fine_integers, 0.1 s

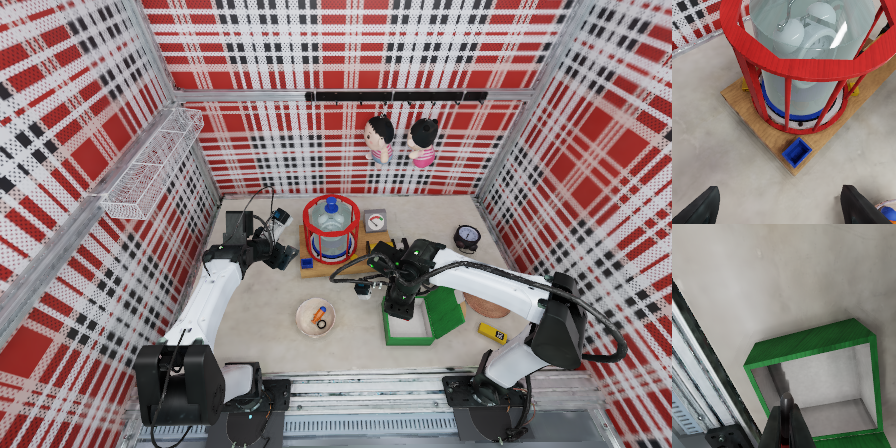R 167 -74 128, -4 7 -100, 95 -30 -6, 7. L 340 223 201, 60 -48 -64, -63 -78 -1, 79. Camera -140 91 837, 66 -2 -75, -2 -100 1
16726,-7432,12809,-24675,-18142,-158,733,33998,22290,20125,24704,-8723,11570,7860

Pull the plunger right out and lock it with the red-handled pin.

17698,-4331,13191,-25286,-14631,-284,0,34000,22309,20103,24720,-8740,11567,7902
